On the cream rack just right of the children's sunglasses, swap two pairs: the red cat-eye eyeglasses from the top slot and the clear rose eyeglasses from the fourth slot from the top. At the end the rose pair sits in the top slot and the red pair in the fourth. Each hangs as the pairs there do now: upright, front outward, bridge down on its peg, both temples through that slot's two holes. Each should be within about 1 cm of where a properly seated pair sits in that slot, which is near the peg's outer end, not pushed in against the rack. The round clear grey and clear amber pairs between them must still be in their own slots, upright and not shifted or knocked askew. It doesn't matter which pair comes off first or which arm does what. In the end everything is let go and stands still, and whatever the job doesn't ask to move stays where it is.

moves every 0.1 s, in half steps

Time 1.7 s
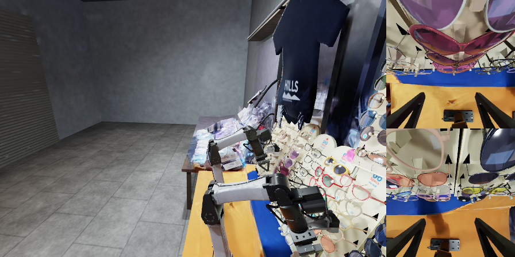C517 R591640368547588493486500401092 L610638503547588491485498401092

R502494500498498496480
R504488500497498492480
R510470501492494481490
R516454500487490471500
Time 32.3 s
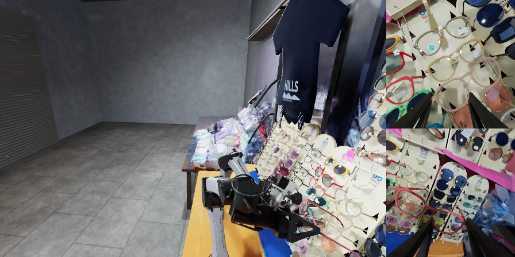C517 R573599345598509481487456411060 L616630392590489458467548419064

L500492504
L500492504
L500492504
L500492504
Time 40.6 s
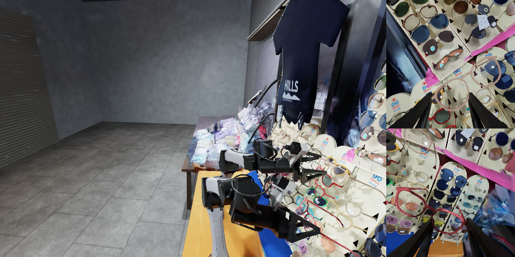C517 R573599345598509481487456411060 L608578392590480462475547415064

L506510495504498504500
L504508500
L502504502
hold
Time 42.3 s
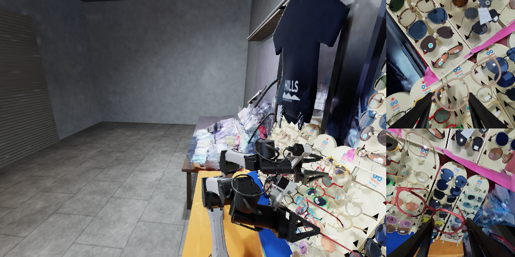C517 R573599345598509481487456411060 L609580392591482463476548416064

L513512492500502504500
L513516489
L513518489502504504500
L513516489502504504500
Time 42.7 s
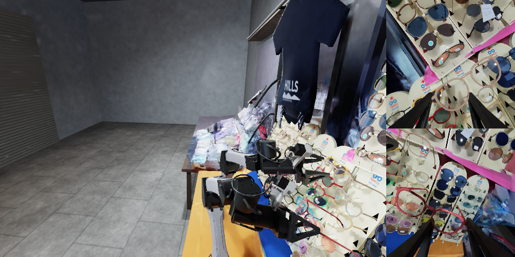C517 R573599345598509481487456411060 L611580392592483464475547415064

L517520488504504504500
L521524488507504505500
L523528485507504505500
L526530485509504505500
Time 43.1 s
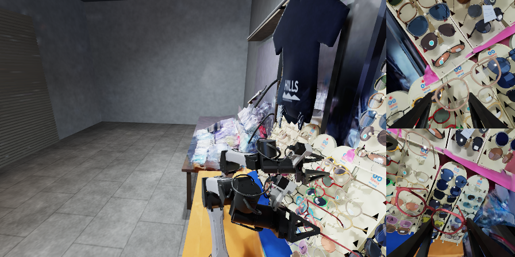C517 R573599345598509481487456411060 L611580393592483464474545415064

L530536483509504505500
L532538482511504505500
L500500500500500500500
hold
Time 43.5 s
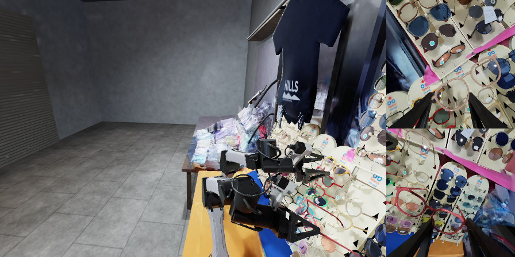C517 R573599345598509481487456411060 L611579393591483463474545415064

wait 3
L502502498
L500502496502502500500
L498502496
L497502492504502498500
L495502492
L495502491504504498500
L495502491504504498500
L495502491504504498500
L495502491504504498500
L495500491504504498500
L495500491504504498500
L495502491
L495500491
L495500491
L495502491
L495502491
L495500492
L495502491
L495502491
L495502491
L495500491
L495502491
L495502492
L495502492
L495502494
L495502494
L495502494
L495500494
L495500494
L497500494
L498500496
L498500496
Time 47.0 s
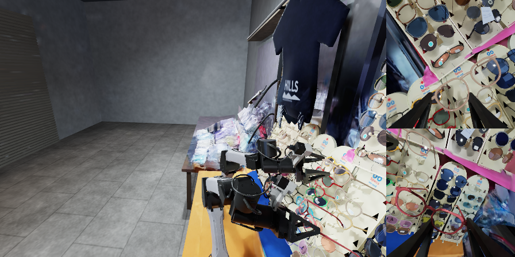C517 R573599345598509481487456411060 L611579392591483462473546415064

L497502494
L499504492502500500500
L503508490
L507510487504500502500
L505510489
L509512487504500502500
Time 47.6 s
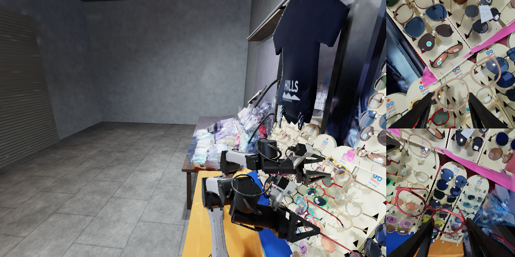C517 R573599345598509481487456411060 L611580391591483462474547416064

L511514489
L511512491
L513512492502500504500
L513512494
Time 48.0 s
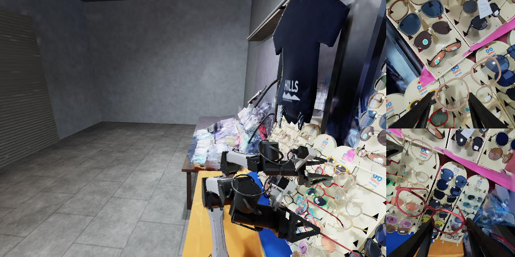C517 R573599345598509481487456411060 L612582390591484462474549417064

L513512494
L514510496500502504500
L516510498501502506500
L516510498
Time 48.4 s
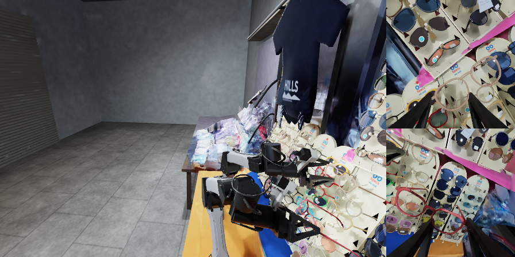C517 R573599345598509481487456411060 L614584390591486462473550418064

L518510498
L518508498498502504500
L516506498
L516504498
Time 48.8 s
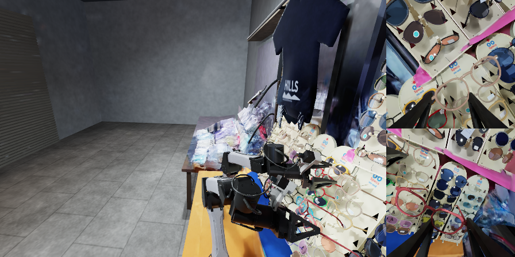C517 R573599345598509481487456411060 L617586390591488461472551419064

L516502498496502504500
L514500500
L516500500
L516498502
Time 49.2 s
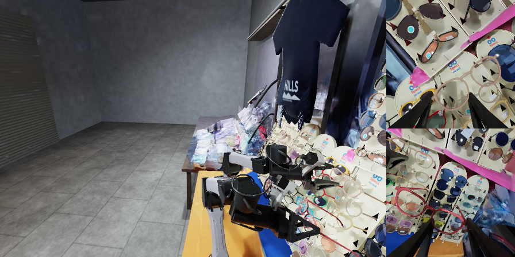C517 R573599345598509481487456411060 L619587390592490461472552419064

L514498500
L516498500
L516498500
L516496500494502501500
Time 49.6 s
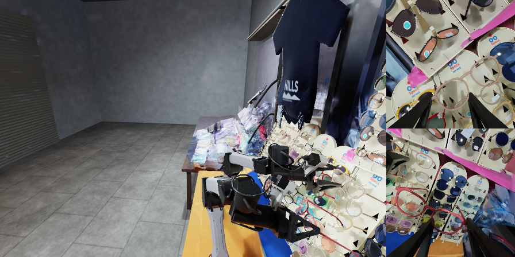C517 R573599345598509481487456411060 L621588390591490461471552420064

L516498500
L518498502494502503500
L514498500
L512496501
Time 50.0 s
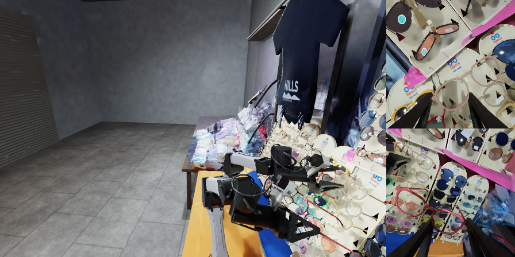C517 R573599345598509481487456411060 L624589390591491461471552420064

L510496501
L506494501
L506494501
L504492500
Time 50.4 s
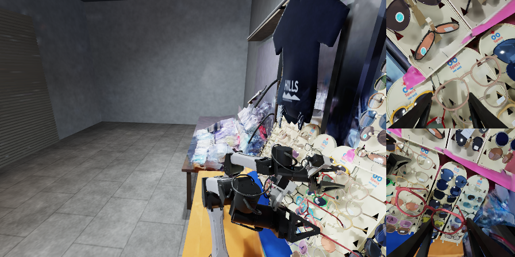C517 R573599345598509481487456411060 L624590390591491460470552420064

L504492500
L504492502
L502492502496500500504
L502492502
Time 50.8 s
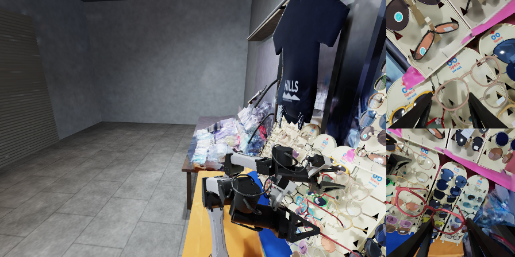C517 R573599345598509481487456411060 L624590389591491460470552420064

L502492504
L502492504
L502492502
L502492502
L502492504
L502492504
L502492502
L502492502
L502492504
L502492504
L502492502
L502492502
L502492504
L502492502
L502492502
L502492504
L502492504
L502492504
L504492504
L504490504
L504490504
L506490503496502502500
L506488503
L506488503494502503500
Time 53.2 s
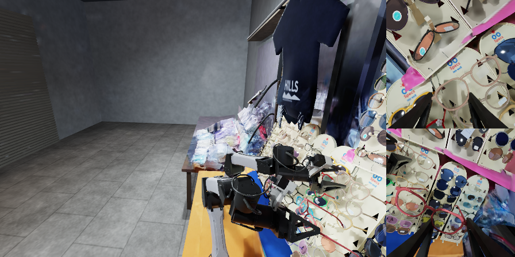C517 R573599345598509481487456411060 L625589390591491460470552420064

L504492504
L502492502
L500492502
L500492502
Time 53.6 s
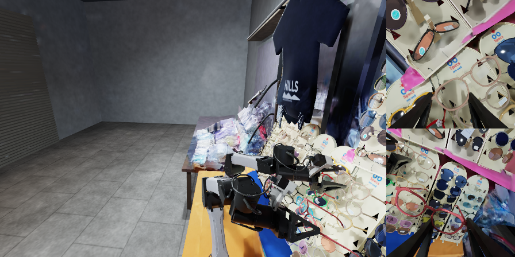C517 R573599345598509481487456411060 L625589390591492459469552421064

L500490504
L500490504
L500490504
L500490504
L500490504
L500490504
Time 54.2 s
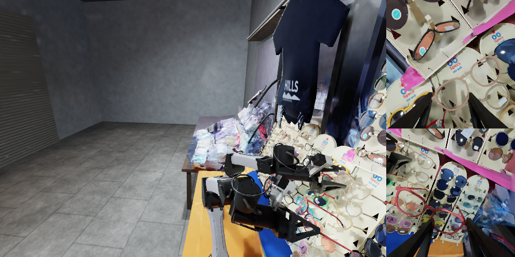C517 R573599345598509481487456411060 L625589390591492459469551420064

L502492502
L502494502
L502500500
L502504498
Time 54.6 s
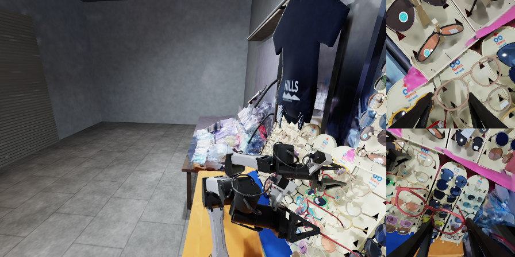C517 R573599345598509481487456411060 L626588390591491459469549419064

L500504498
L500504498
L500504498
L500504498
L500504498
L500504498
L500504498
L500504498
L500504498
L500504498
L500504498
L502504498
L504506498
L509508495
L513512494
L517514494
L518512496
L514508498
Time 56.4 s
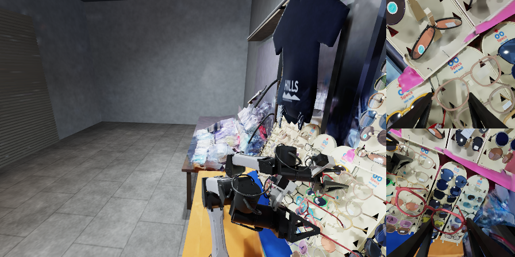C517 R573599345598509481487456411060 L628590390591492460469550420064

L510508499
L506510497498500500500
L506514497
L504510500
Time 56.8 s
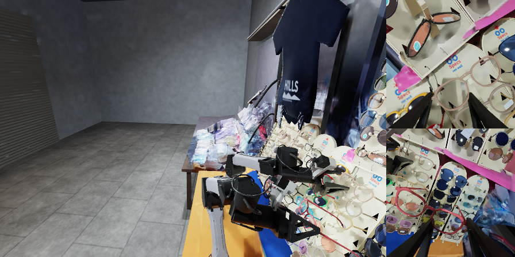C517 R573599345598509481487456411060 L628591389591493460468551420064

L504506500
hold
hold
hold
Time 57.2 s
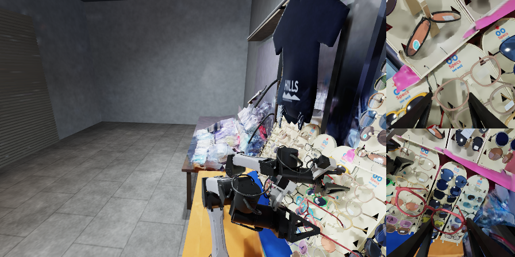C517 R573599345598509481487456411060 L629592389591492460469550419064

hold
hold
hold
L498502502
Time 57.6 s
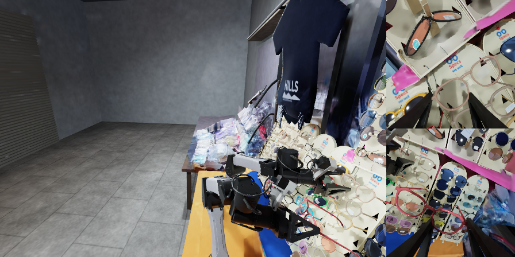C517 R573599345598509481487456411060 L629592389591491460469549419064

L496502504
L496500504
L496500504
L496502502
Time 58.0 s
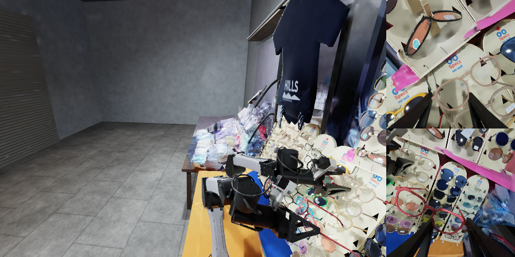C517 R573599345598509481487456411060 L629592389591491460469549418064

L496500504
L496500504
L496500504
L496500504
L496502504
L496502502
L496500502
L496500502
L496500504
L496500504
L496500502
L496500502
L496500502
L496500502
L496500504504500502514
L496500502504500502509
L496498504502500502505
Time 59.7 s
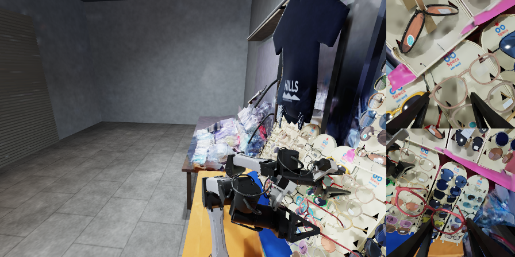C517 R573599345598509481487456411060 L629594389591494459468551420074

L496488504
L496484504
L497484506
L497484506
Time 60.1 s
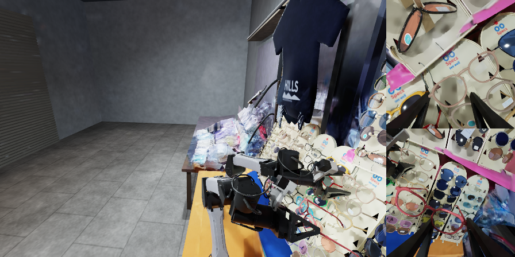C517 R573599345598509481487456411060 L629594389591494459468551420073

L495478509
L491474511494500497500
L485468514494500497500
L480460518494500497500
L472458519494500497500
L466454524491498495500
L449450526489498495500
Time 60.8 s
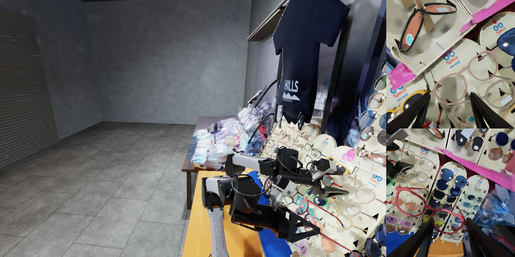C517 R573599345598509481487456411060 L629594389591496459467552421073

L435448527489498495500
L427452548491496495500
L429456570491494495500
L453460566491492495500
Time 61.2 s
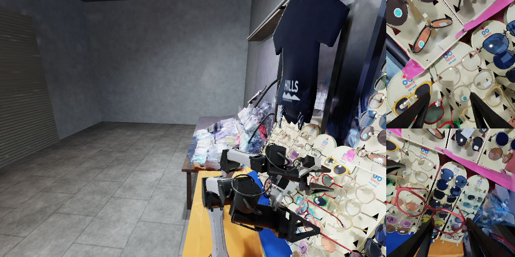C517 R573599345598509481487456411060 L618593392590497456464553423073

R501504508 L471454580487492493500
R504506516500498500500 L482460587489492493500
R506508519 L486472588491492493500
R512514535502492500500 L490462594487494491500
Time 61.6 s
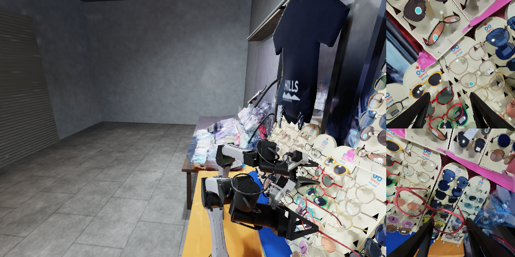C517 R574599347598509482488455411060 L613593403590499456464554424073

R515520543504490500500 L501458602485494492500
R517522548506490499500 L508460606485496492500
R518522550504490500500 L505460602483498490500
R518520552504490500500 L503464596485502492500
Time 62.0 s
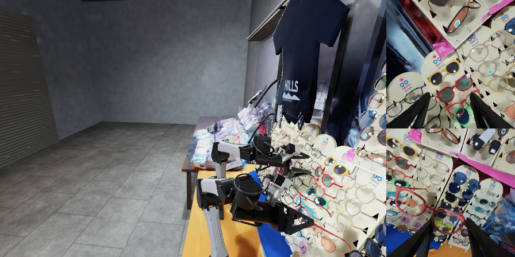C517 R576602355599510491496457410060 L615592419592498460467554422073

R520520550504490500500 L502468590485502492500
R520520550504490500500 L504468588485504492500
R519520548504492500500 L502474586487504493500
R521520540504494500500 L501478580489506493500
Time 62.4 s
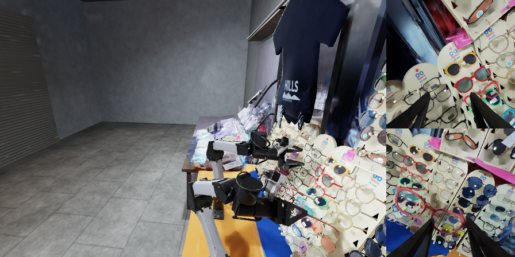C517 R579606368600510502506458410060 L617591435592496462469552420073

R524522534504496498500 L499480566491506495500
R529522529504498496500 L498484555493506495500
R533522510501504494500 L497486527495506494500
R535516492499510490500 L497490508496506496500
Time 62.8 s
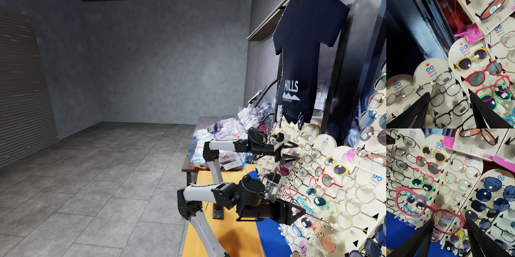C517 R584612376599511512515461409060 L617590446592495461469550419073

R535512474497514488500 L496488498496506496500
R537508472496514486500 L498486500496502496500
R534500476494512487500 L498484502495500494500
R532494480494510487500 L498484504495500494500
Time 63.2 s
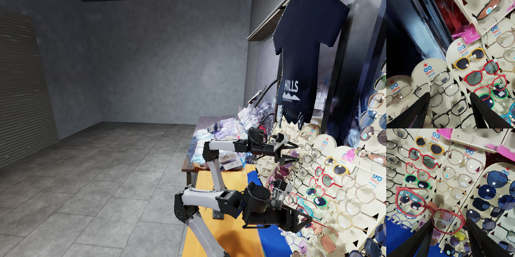C517 R589617374599510509512461409060 L617591445591496459467550420073

R522488483495508489500 L498482504495500494500
R524490483497508490500 L498482504493500495500
R524494483499508492500 L499480506493498495500
R525498485499506494500 L499482506493498495500
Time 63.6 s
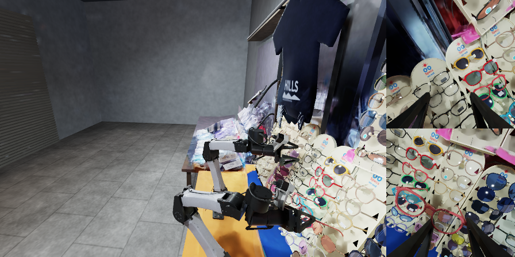C517 R592617374599508508511459409060 L617591445591496459466550420073

R524500483500506496500 L499480506495498494500
R525498485500506496500 L499480506495498494500
R523498487500506496500 L499480506493498495500
R521498488500506496500 L499480506493498495500
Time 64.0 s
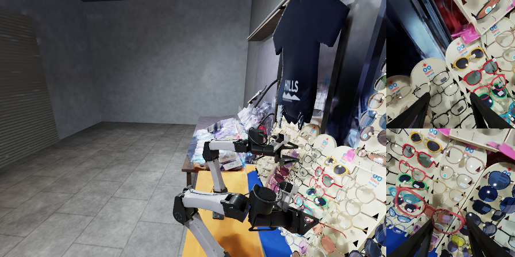C517 R594618374599509508511460409060 L617591445591496459466550421073

R519496488499506494500 L499480506493498495500
R515496488499506494500 L499480506493498493500
R511494491499506494500 L499480506493498493500
R509492491499504494500 L499478506493498493500
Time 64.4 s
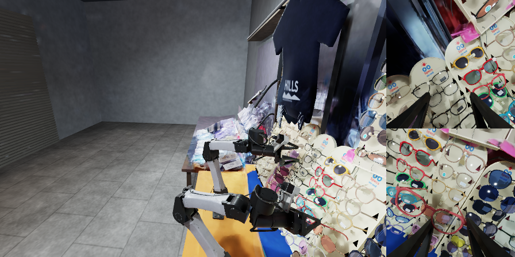C517 R595619373599509507510459409060 L617592445591497459466551421073

R509492491499504494500 L499474506493498493500
R509492491499504494500 L499474506493498493500
R509492491499504494500 L499474508493498493500
R509492491499504494500 L499474506493498493500
R509492491499504494500 L497474506493498493500
R509492491499504494500 L499474506493498493500
R507494493 L499474506493498493500
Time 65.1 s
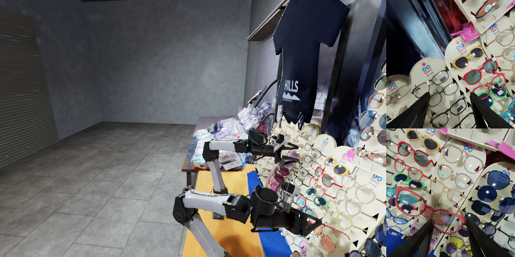C517 R596619372599508506509459409060 L617592445591497459466551421073

R504494496 L499474506493498493500
R502494498 L499474508493498493500
L499474506493498493500
L499474506493498493500
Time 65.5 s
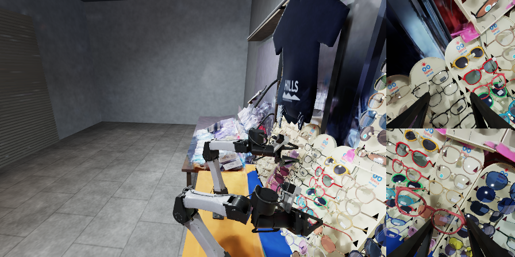C517 R596618372600507506508459409060 L617592445591497459466551421073

L499474506493498493500
L499474506493498493500
L499474506493498493500
L499474506493498493500
L499474506493498493500
L499476506493498493500
L499478506495498494500
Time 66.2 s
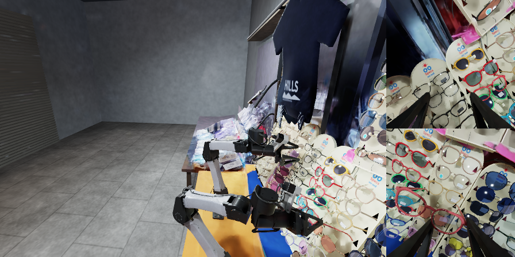C517 R596618372600507505508459409060 L617591445591495459467550420073

L499484506
L499486506
L498488504
L498488504
R502502500 L498488504
R502504500 L498488504
R506508501500500502500 L498488504
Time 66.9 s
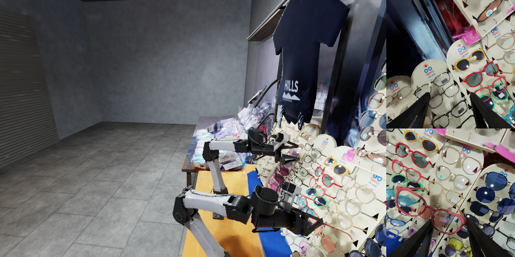C517 R596618372600507505508459409060 L617590445591494459467550420073

R510512501500500504500 L498490504
R512514501 L498492502
R510514497501502506500 L498494502
R504510498 L500496502
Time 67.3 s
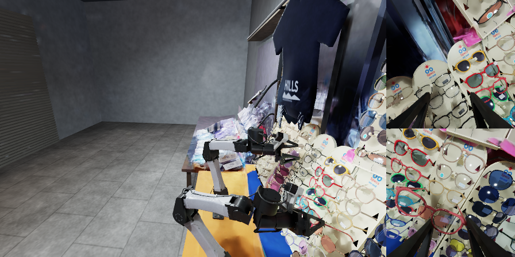C517 R598619373599508506509459409060 L617589445591493459467549419073

R502506498
R498504498
R498504500
R498504500
R498504500
R498504500
R498504500
R498504500
R498504500
R498504500
R498504500
R498504500
hold
